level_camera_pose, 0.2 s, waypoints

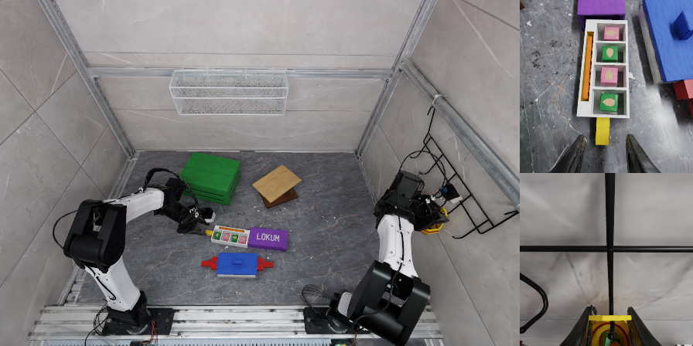R 540 613 368, 96 27 0, 0 1 -100, 29. L -195 824 429, 64 77 -8, -14 1 -99, 37. Camera 877, 1 76 65, 100 -1 0
R635653342596527500500501400029 L451706357564577492486501401037

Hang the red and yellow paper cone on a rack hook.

R635654342596527500500501400023 L451706357564576492486501401036
